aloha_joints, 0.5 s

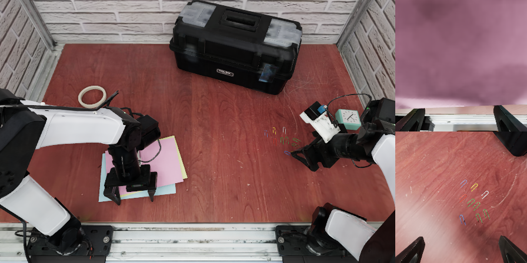R joints -24 60 34 -44 -35 -59, 227 -301 97, 48 41 -77, 65 -76 0, 93. L joints -38 94 44 -57 15 -42, 106 160 14, -40 -4 -91, 10 -99 0, 85. Camera -118 -6 707, 53 0 -85, 0 -100 0
[-0.658, 1.642, 0.767, -0.991, 0.270, -0.735, 0.90, -0.418, 1.046, 0.585, -0.777, -0.614, -1.029, 1.00]

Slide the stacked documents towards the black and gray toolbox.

[-0.515, 1.824, 0.958, -0.983, 0.182, -0.577, 0.91, -0.418, 1.046, 0.585, -0.777, -0.614, -1.029, 1.00]
